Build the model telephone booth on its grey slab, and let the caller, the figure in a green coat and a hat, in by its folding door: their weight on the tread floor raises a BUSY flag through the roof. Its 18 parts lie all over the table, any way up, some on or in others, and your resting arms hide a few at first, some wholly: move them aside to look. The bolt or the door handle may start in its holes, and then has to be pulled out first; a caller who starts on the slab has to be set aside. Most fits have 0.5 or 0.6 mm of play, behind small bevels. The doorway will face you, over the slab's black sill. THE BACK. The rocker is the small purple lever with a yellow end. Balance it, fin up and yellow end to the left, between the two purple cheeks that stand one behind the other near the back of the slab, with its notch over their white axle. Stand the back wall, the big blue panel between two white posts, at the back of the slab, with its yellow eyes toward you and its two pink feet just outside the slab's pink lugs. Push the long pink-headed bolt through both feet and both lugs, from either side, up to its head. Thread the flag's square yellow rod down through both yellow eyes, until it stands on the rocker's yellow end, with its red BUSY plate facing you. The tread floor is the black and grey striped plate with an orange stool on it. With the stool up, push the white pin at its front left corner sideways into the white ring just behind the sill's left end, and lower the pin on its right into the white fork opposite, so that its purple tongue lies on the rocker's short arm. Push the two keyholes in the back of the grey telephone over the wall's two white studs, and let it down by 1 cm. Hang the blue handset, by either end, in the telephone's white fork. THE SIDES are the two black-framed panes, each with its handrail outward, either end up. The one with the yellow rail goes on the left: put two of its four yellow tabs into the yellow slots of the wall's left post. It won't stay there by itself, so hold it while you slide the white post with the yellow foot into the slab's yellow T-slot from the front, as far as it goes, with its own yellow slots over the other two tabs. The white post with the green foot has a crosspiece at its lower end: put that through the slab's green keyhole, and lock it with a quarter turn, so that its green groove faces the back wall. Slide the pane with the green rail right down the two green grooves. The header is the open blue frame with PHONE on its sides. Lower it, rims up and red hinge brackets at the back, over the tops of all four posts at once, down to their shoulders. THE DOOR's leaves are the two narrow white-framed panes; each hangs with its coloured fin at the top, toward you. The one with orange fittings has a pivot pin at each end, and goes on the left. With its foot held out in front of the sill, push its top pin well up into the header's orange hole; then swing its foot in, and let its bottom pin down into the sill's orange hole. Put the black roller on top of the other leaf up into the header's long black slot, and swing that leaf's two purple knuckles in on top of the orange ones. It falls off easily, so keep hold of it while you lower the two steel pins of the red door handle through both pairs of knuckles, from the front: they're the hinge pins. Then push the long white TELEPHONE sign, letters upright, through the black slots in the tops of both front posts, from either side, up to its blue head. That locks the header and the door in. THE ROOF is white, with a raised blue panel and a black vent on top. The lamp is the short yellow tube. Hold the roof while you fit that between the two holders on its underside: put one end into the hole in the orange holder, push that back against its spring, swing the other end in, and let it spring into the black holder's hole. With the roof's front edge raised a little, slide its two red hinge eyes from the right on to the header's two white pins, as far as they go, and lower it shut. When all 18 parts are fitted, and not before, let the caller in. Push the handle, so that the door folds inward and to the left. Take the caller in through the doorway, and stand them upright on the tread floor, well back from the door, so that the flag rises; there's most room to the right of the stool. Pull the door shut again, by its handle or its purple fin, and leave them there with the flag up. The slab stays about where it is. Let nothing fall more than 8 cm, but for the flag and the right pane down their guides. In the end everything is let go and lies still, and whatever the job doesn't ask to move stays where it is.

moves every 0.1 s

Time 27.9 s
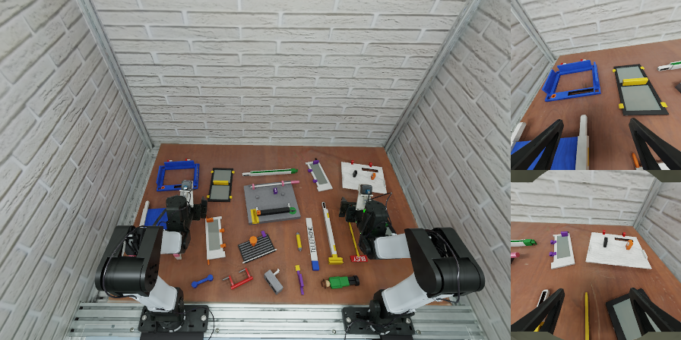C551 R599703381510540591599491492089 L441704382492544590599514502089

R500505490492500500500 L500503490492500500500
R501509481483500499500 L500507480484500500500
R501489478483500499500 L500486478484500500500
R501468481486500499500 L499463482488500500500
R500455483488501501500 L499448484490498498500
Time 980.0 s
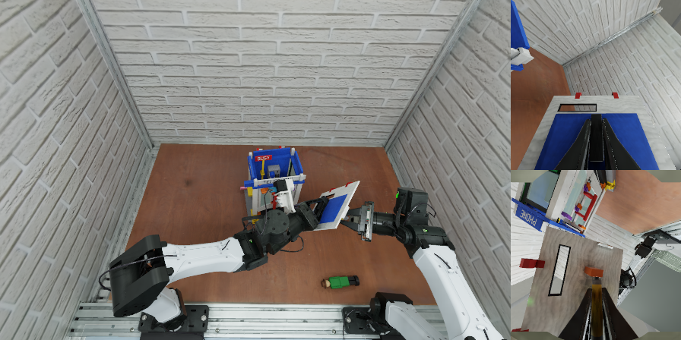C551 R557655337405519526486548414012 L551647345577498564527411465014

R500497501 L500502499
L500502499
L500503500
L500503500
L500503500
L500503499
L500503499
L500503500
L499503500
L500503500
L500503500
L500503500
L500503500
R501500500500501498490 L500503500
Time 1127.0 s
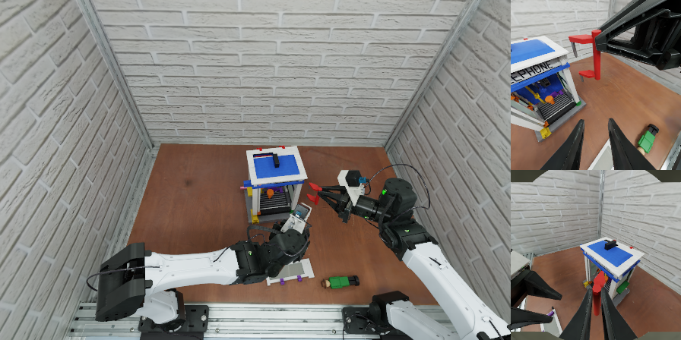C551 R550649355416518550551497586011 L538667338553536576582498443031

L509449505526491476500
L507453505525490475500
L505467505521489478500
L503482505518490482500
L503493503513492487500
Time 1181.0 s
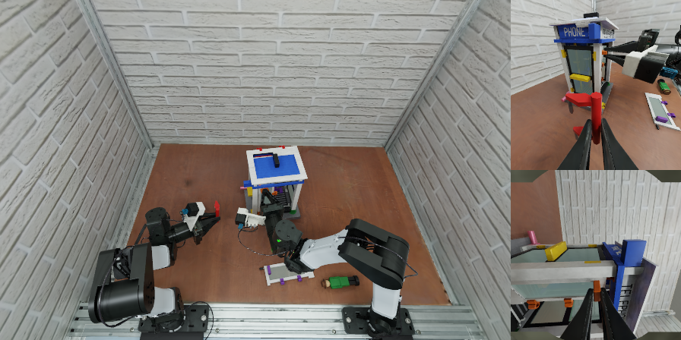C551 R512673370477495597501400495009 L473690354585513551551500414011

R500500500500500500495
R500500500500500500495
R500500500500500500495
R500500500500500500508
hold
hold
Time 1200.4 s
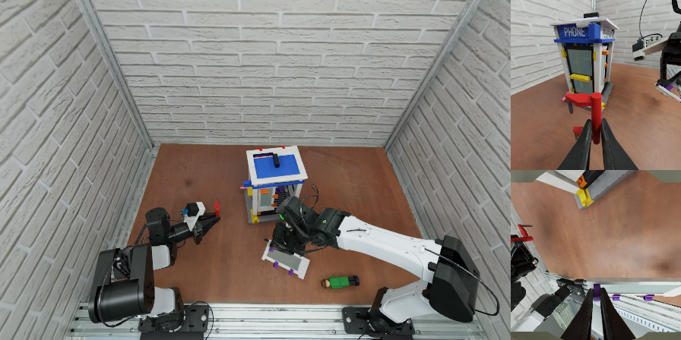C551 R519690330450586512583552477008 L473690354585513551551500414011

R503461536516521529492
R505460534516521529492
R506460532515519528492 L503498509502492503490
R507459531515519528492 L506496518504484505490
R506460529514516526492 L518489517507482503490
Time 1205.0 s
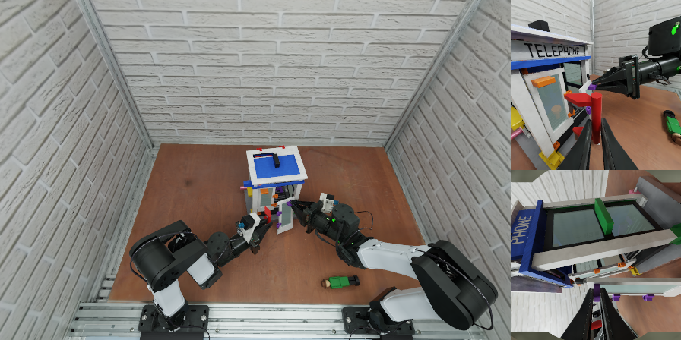C551 R534683364430521568506597477008 L515685348579498561561499421011

R501487501503501503492 L500496500
R501495500 L500497500
L500497500
R500504500 L500497500
R500504500 L500497500
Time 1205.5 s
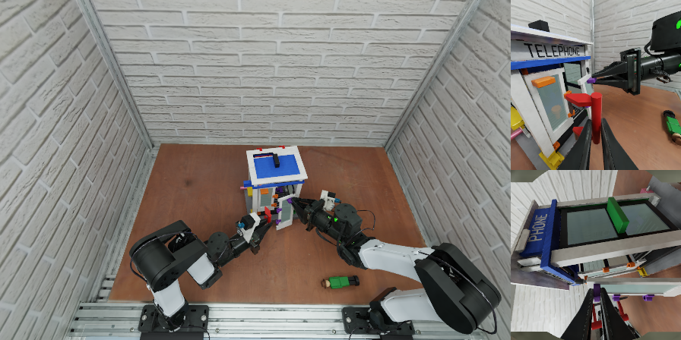C551 R534679364430516569503598481008 L515685348579498561561499421011

R500504500 L500497500
R500504500 L500497500
R500504500 L500497500
R500504500 L500497500
R500504500 L500497500
R500504500 L500497500
R500504500 L500497500
R500504500 L500497499
R500504500 L500497499
R500503500 L499497500
R500503500 L499497500
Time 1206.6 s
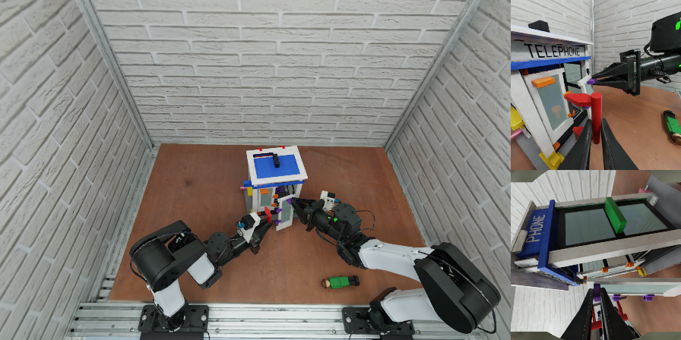C551 R534679364430517569503598480008 L516685348579498561561499421011

L500497499
L500497499
L499497500
L499497500
L500497499
R500500502 L500497499
R500500504 L499497500
R500499507 L499497500
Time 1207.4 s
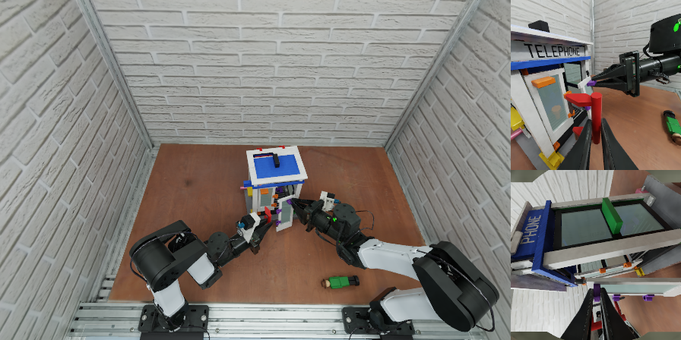C551 R534681365430518569504598478008 L516685348579498561561499421011

R500497509 L500497500
R499496509 L500497499
R499497508 L500497499
R499497507 L499497500
R499496507502498500492 L499497500
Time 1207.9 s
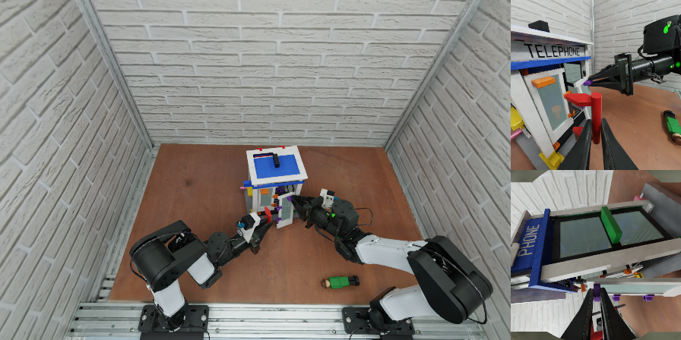C551 R535681368431519570504597477008 L516685348579498561561499421011

R498494507503498500492 L499497500
R497494507503498500492 L500497499
R497494505504498500492 L500497499
R498493503505498501492 L500497499
R499491502506498501492 L499497500
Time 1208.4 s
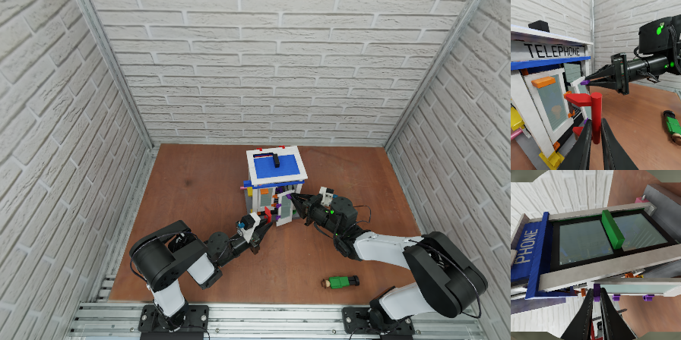C551 R534681370431519570504597477008 L516685348579498561561499421011

R499488501507498501492 L499497500
R498488501507498501492 L500497500
R498488501508498501492 L500497499
R499489501508498501492 L500497499
R499490501508498500492 L499497500
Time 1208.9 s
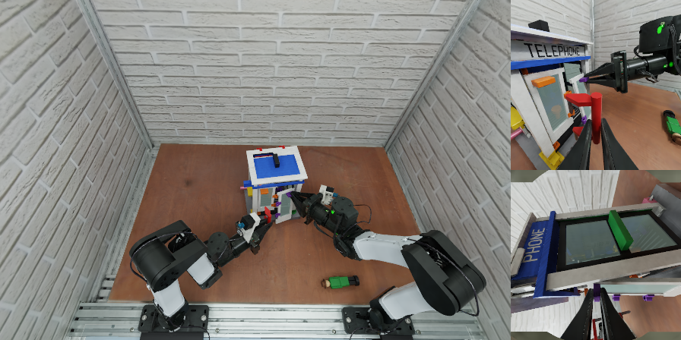C551 R534680371431515571503598481008 L515685348579498561561499421011

R499491501508498500492 L500496500
R499492500508498500492 L500496500
R499493500508498501492 L500496500
R500493500508498501492 L500496500
R500494499508499501492 L500496500
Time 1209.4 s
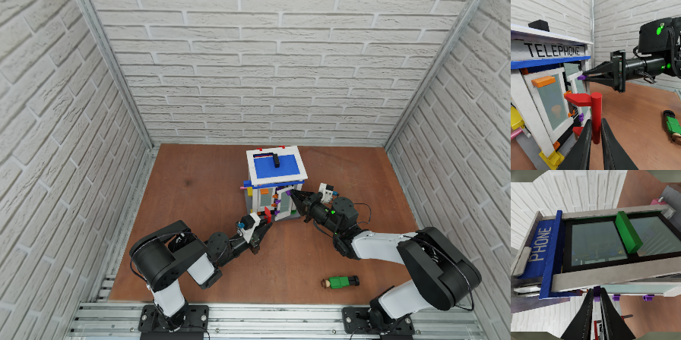C551 R534678372431511571502599486008 L515685348579498561561499421011

R501495499507499500492 L500496500
R501495498507499500492 L500496500
R501497497507499500492 L500496500
R501498497506499499492 L500496500
R502500497505499499492 L500496500
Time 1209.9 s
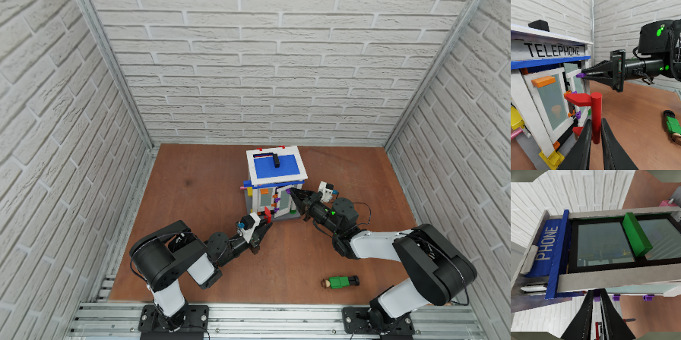C551 R534677373430507572501600491008 L515685348579498561561499421011

R502500496504499499492 L500497500
R502500496503499499492 L500496500
R501501497 L500496500
L500497500
L500497500
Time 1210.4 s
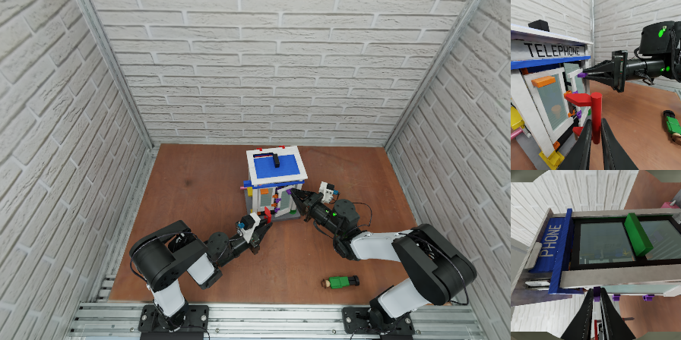C551 R534677372430505571502600494008 L515685348579498561561499421011

L500497500
L500496500
L500497500
L500496500
L500497500
L500497500
L500497500
L500497500
L500497500
L500497500
L500497500
L500497500
L500497500
L500497500
L500497500
L500497500
L500497500
L500497500
R500499500 L500497500
R500498500 L500497500
R500497499 L500497500
R500495499499499501492 L500497500
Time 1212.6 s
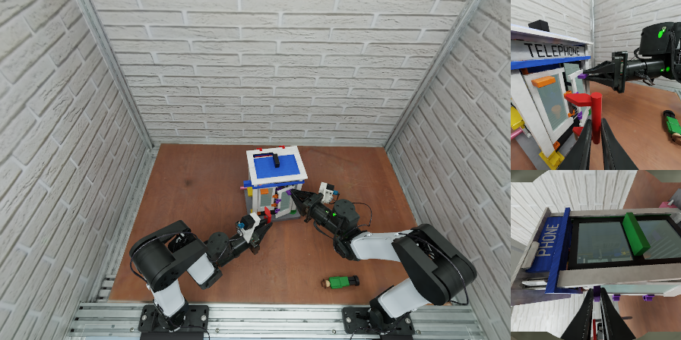C551 R534678372430506571502600493008 L515685348579498561561499421011

R500493499 L500497500
R500491500 L500497500
R499488500 L500497500
R499487500 L500497500
R499486500502500502492 L500497500
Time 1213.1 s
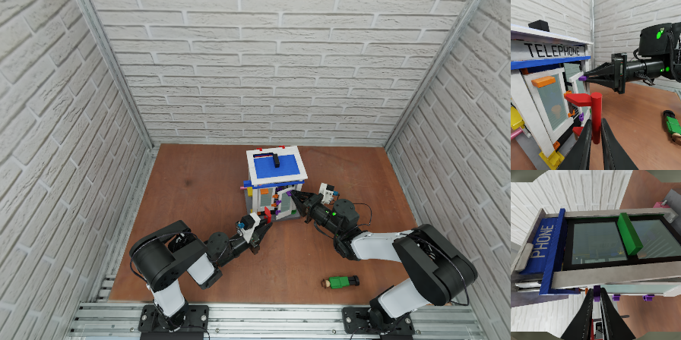C551 R534679372430509571503600491008 L515685348579498561561499421011

R499485500503500502492 L500497500
R499485500503500502492 L500497500
R498485500503500502492 L500497500
R498486500503500502492 L500497500
R498489501 L500496500
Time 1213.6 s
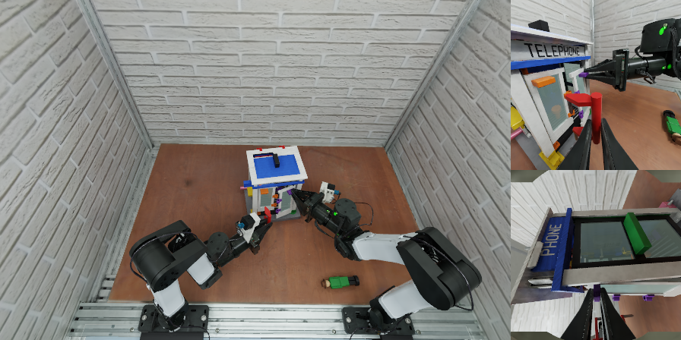C551 R535676371430507571502600493008 L515685348579498561561499421011

R499493501 L500497500
R499495501 L500496500
R498495501 L500497500
R498495501 L500497500
R499495501 L500497500
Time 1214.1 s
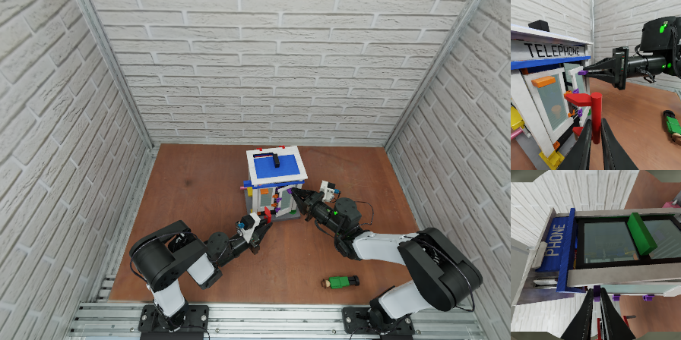C551 R534675372430506571502600493008 L515685348579498561561499421011

R500496501 L500497500
R500497500 L500497500
R500497500 L500497500
R500498500 L500496500
R500498500 L500497500
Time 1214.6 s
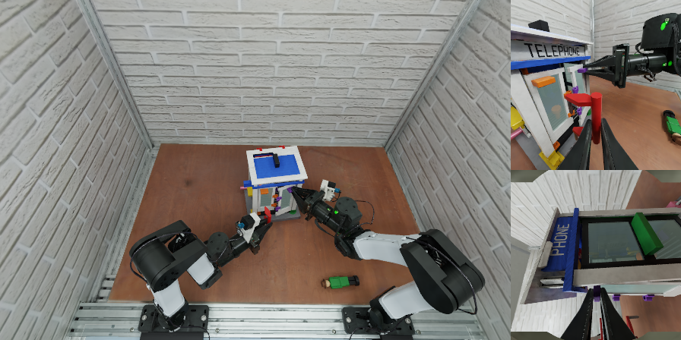C551 R534674372430505571501600494008 L515685348579498561561499421011

R500498500 L500497500
L500497500
L500497500
L500497500
L500497500
L500497500
L500497500
L500497500
L500497500
L500497500
L500497500
L500497500
L500497500
L500497500
L500497500
L500497500
L500497500
L500497500
L500497500
L500496500
L500496500
L500497500
L500497500
L500497500
L500497500
L500497500
L500497500
L500497500
R500499501 L500497500
R500500501501501500492 L500497500
L500497500
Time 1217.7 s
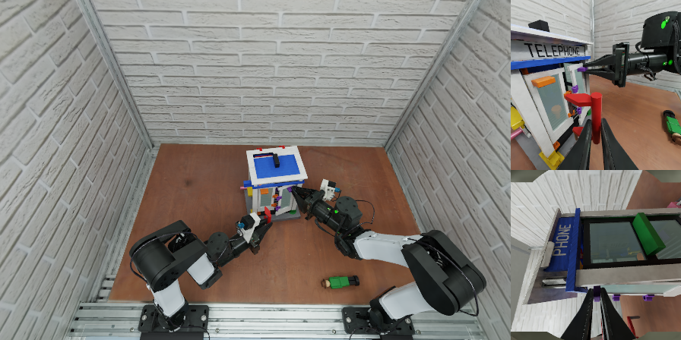C551 R534673372430506571502600494008 L515685348579498561561499421011

R500500500502501500492 L500497500
R501500501503501501492 L500496500
R501500501503501501492 L500497500
R501500501504502501492 L500497500
R502500500504502501492 L500497500
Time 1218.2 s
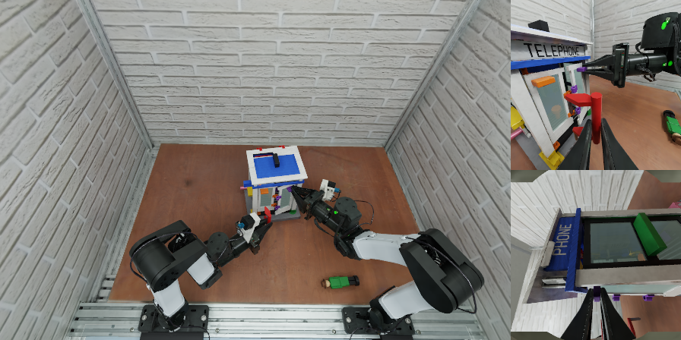C551 R534673372431504572501600495008 L515685348579498561561499421011

R502500500504502500492 L500497500
R502500500504502500492 L500497500
R501499500503502500492 L500496500
R501499500503501500492 L500497500
L500497500
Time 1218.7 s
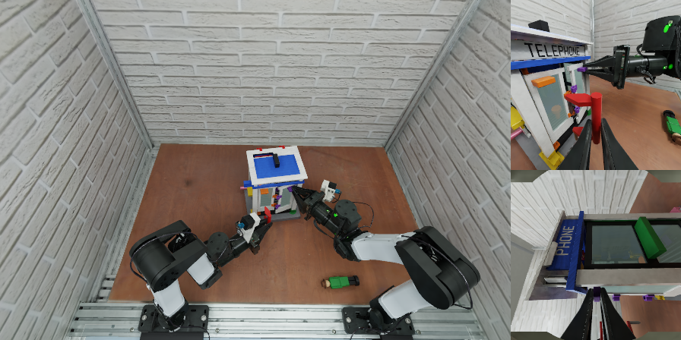C551 R535674372432501574500600499008 L515685348579498561561499421011

R500499500503501500492 L500497500
L500497500
L500497500
L500497500
L500496500
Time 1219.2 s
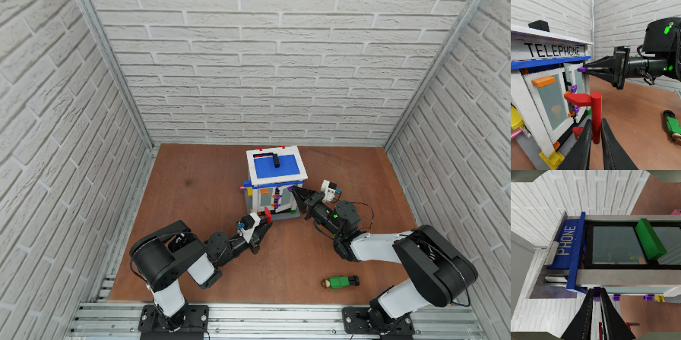C551 R535674372433500574501600501008 L515685348579498561561499421011

L500497500
L500497500
L500497500
L500497500
L500497500
L500497500
L500497500
L500497500
L500497500
L500497500
L500497500
L500497500
L500497500
L500497500
L499497500
L499497500
L500497500
L500497499
L500497499
L499497500
L499497500
L500497500
L500497499
L500497499
L500497500
L500497500
L499497500
L500497500
L500497499
L500497499
L499497500
L500497500
L500497500
L500497499
L500497500
L499497500
L499497500
L500497500
L500497499
L500497500
L499497500
L499497500
L500497499
L500497499
L500497500
L499497500
L500497500
L500497499
L500497499
L499497500
L500497500
L500497500
L500497499
L499497500
L500497500
L500497500
L500496500
R500500500500501500492 L500496500
L500496500
R500500500500503500492 L500496500
R500500500500504500492 L500497500
R500500500500504500492 L500496500
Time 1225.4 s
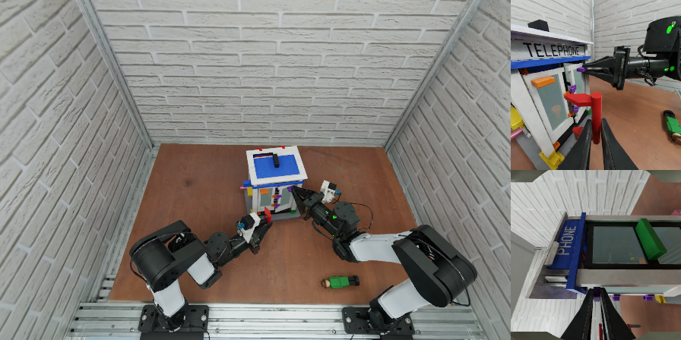C551 R534674372435500576501600501009 L515685348579498561561499421011

R501500500500504500492 L500496500
R501500500500505500492 L500497500
R501500500500505500492 L500497500
R501500500500505500492 L500497500
R502500500500505500492 L500496500
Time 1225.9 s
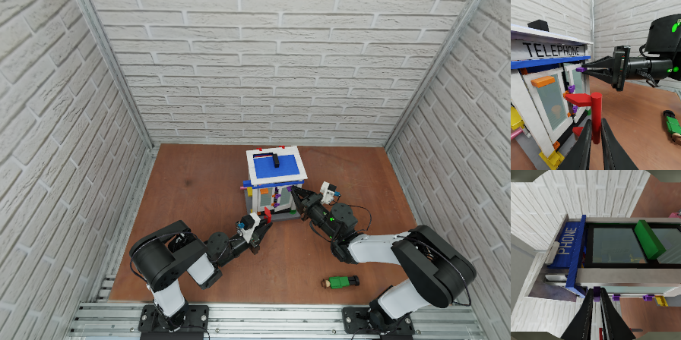C551 R534674372438500579501600501009 L515685348579498561561499421011

R502500500500505500492 L500496500
R502500500500505500492 L500497500
R501500500500505500492 L500496500
R502500501500506500492 L500497500
R502500501501505500492 L500497500
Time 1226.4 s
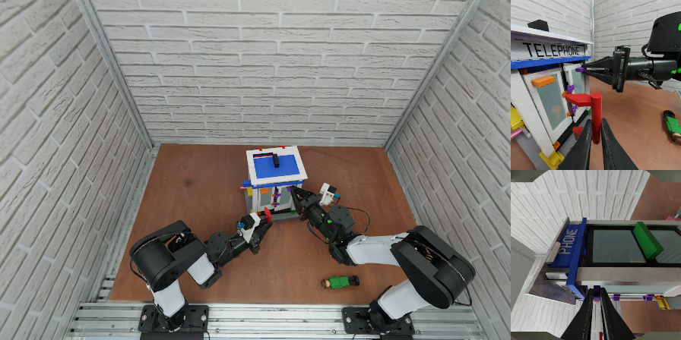C551 R534674372443500582501600501009 L515685348579498561561499421011

R502500501501505500492 L500497500
R501500501501505500492 L500497500
R501500501500505499492 L500497500
R502500501500505499492 L500497500
R502500501500504499492 L500497500
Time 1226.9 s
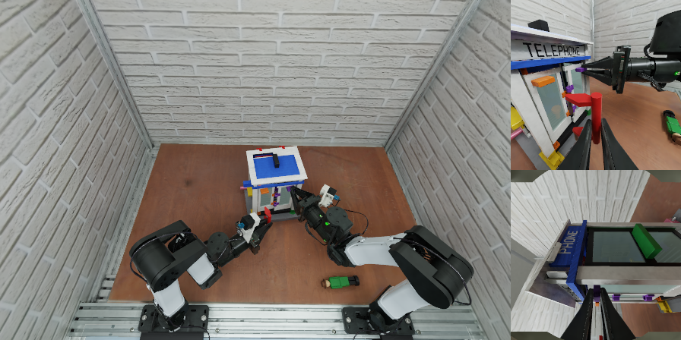C551 R534674372447500585501600501009 L515685348579498561561499421011

R501500501500504499492 L500497500
R501500501500504499492 L500497500
R501500502500504499492 L500497500
R501500502500503499492 L500497500
R501500502 L500497500
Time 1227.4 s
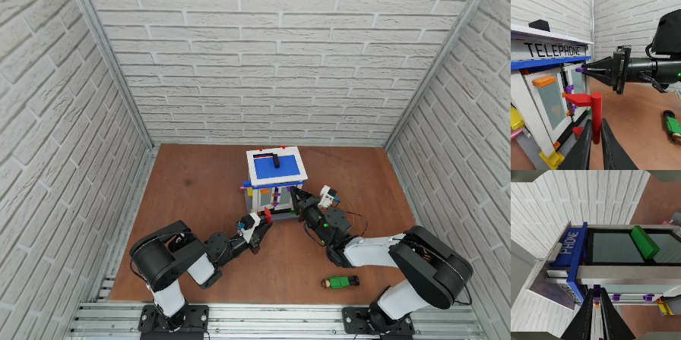C551 R534674372449500586501600501009 L515685348579498561561499421011

R500500502500502500492 L500497500
L500496500
L500496500
L500497500
L500497500
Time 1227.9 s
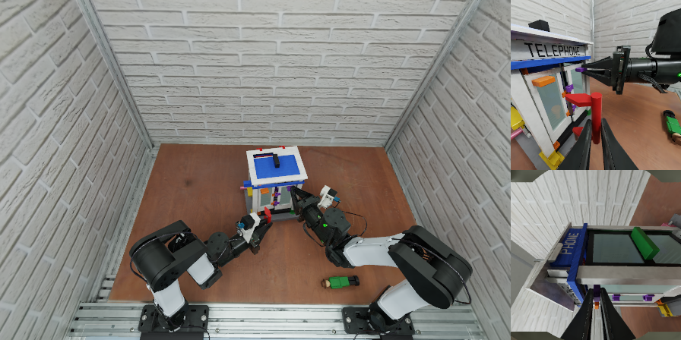C551 R534674372451500587502600501009 L515685348579498561561499421011

L500497500
L500497500
L500497500
L500497500
L500497500
L500496500
L500497500
L500497500
L500497500
L500497500
L500497500
L500497500
L500497500
L500497500
L500497500
L500497500
L500497500
L500497500
L500497500
L500497500
L500496500
L500497500
L500497500
R500500500 L500496500
R501499500 L500497500
L500497500
L500497500
L500497500
L500497500
R501499500500501500492 L500497500
L500497500
R501499500500502500492 L500497500
R501499500500503500492 L500497500
R501500500500504500492 L500497500
R501499501500504500492 L500497500
R501499501500504500492 L500497500
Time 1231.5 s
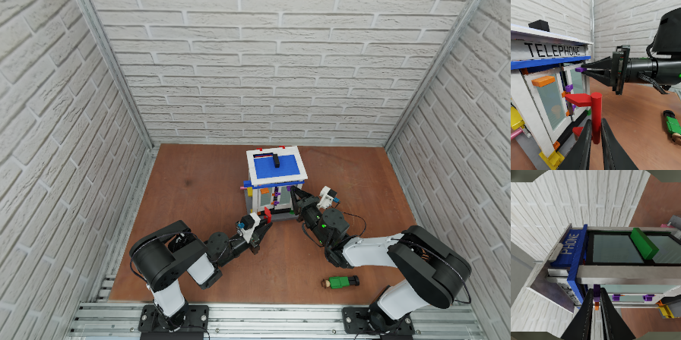C551 R534674373453500588502600501009 L515685348579498561561499421011

R501499501500504500492 L500497500
R501500501500504500492 L500497500
R501500501501504500492 L500497500
R501499501501503500492 L500497500
R501499502501503500492 L500497500
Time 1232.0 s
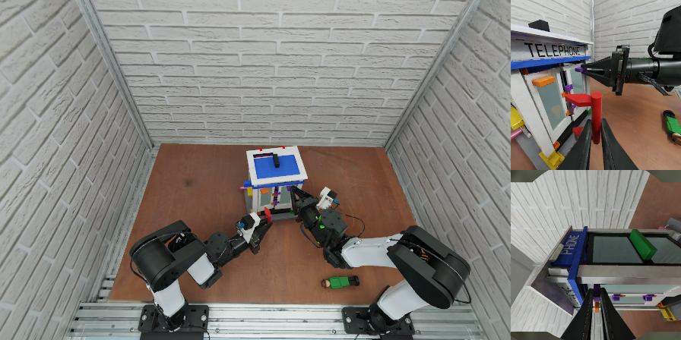C551 R534674373456500590502600501009 L515685348579498561561499421011

R500499501501503500492 L500497500
R499499501501503500492 L500497500
R500499501501503500492 L500497500
R500499500 L500496500
R500499500500502500492 L500497500
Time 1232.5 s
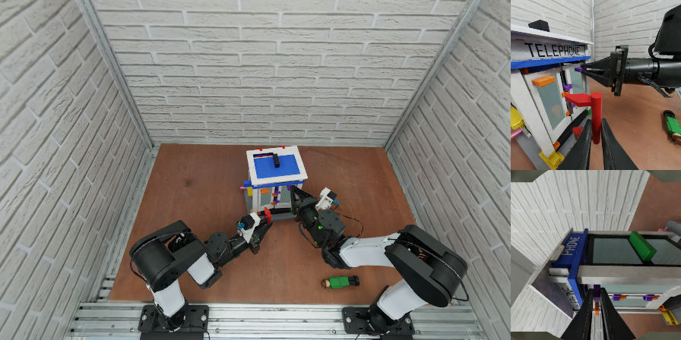C551 R534674373459500591502600501009 L515685348579498561561499421011

R499499500500503500492 L500497500
R499499500500503500492 L500497500
L500497500
R499500500500502499492 L500497500
R499499500500502499492 L500497500
